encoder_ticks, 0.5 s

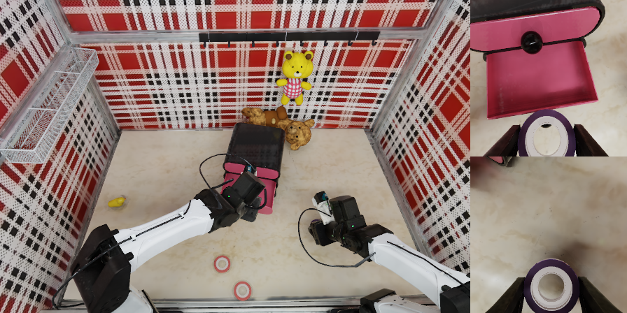R joints 19 66 28 -17 -1 -1, 264 -213 61, 52 18 -83, 33 -94 0, 51. L joints -50 89 68 -33 -19 -22, 299 28 169, 60 -23 -77, -37 -93 -1, 51. Camera -124 61 896, 63 -1 -77, -1 -100 0
2261,2797,2362,1854,2041,2041,51,1474,3058,2822,1673,1837,1795,51

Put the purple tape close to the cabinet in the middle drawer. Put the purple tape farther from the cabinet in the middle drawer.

2261,2798,2366,1853,2041,2040,36,1588,3211,2961,1630,1869,1782,37
